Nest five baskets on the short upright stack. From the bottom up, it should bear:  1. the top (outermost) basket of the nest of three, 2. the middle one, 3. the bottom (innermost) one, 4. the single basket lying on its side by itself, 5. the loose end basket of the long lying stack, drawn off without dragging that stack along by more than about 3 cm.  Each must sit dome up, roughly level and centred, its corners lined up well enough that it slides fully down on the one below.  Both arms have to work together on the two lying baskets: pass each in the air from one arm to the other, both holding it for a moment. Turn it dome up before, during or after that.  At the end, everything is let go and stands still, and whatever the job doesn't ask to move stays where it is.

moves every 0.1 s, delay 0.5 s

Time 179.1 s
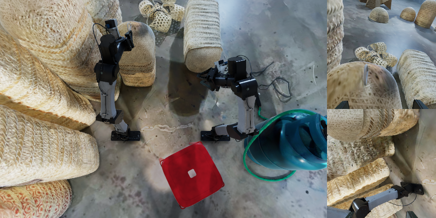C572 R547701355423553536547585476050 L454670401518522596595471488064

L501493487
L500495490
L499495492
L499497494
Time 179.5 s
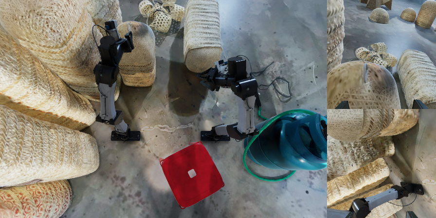C572 R547701355423553536547585476050 L455669399518522596595472489064

L499497494
L499497495
L499497495
L499497495
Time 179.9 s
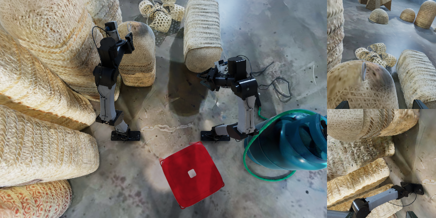C572 R547701355423553536547585476050 L455667396518521596595472488064

L499498495
L500498496
L500498496
L499498496
L500498496
L500499496
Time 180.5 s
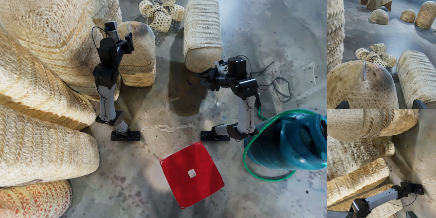C572 R547701355423553536547585476050 L455667396518521596595472489064

L500499496
L500499496
L500499496
L500499496
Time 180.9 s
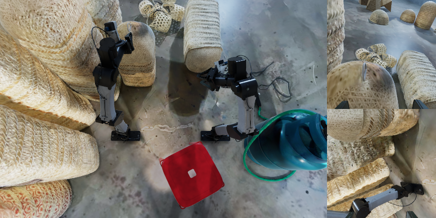C572 R547701355423553536547585476050 L455667396518521596595472489064

L500499497
L500499496
L500499496
L500499496
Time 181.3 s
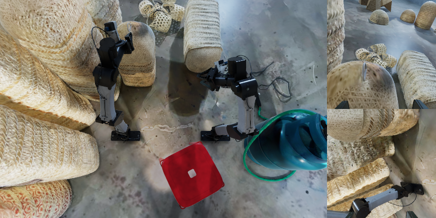C572 R547701355423553536547585476050 L455667396517521596595472489064

L500499496
L500499496
L500499496
L500499496
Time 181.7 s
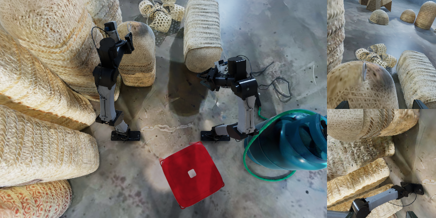C572 R547701355423553536547585476050 L455667396517521596595472489064

L500499497
L500499496
L500499496
L500499496
L500499496
L500499496
L500499497
L500499496
L500499496
L500499497
done
